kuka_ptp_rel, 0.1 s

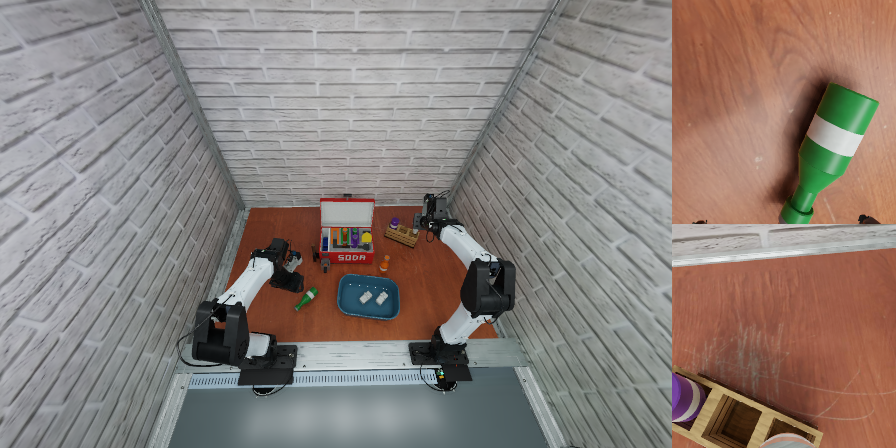R joints 0 98 77 -22 6 5, 486 -319 179, 71 -10 -69, -13 -99 0, 36. L joints -9 78 52 -59 14 10, 224 224 91, 4 -25 -97, -33 -91 23, 62. Camera -124 69 906, 63 -1 -77, -2 -100 0

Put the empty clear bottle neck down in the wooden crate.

R: PTP_REL {A1 -0.05, A2 0.75, A3 -1.94, A4 2.64, A5 -0.05, A6 -0.07}
R: GRIP(0.0)
L: GRIP(61.8)
